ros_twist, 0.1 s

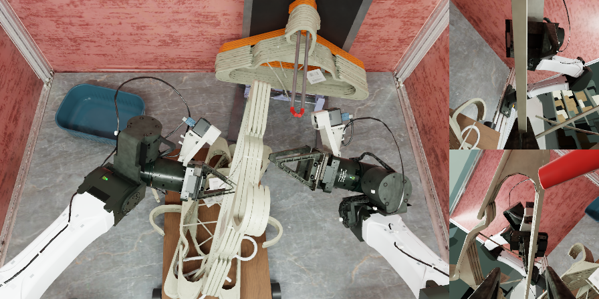R 277 -99 335, 13 97 19, 59 8 -81, 50. L 239 -10 302, -14 -97 -18, -53 -8 85, 4. Camera 10 7 913, 45 -1 -89, -1 -100 1

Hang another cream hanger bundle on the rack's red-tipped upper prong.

right_twist: {linear: {x: -0.066, y: 0.020, z: -0.015}, angular: {x: 0.01, y: 0.05, z: -0.01}}
right_gripper: {position: 0.049}
left_twist: {linear: {x: -0.077, y: 0.004, z: 0.010}, angular: {x: -0.02, y: -0.02, z: 0.01}}
left_gripper: {position: 0.000}
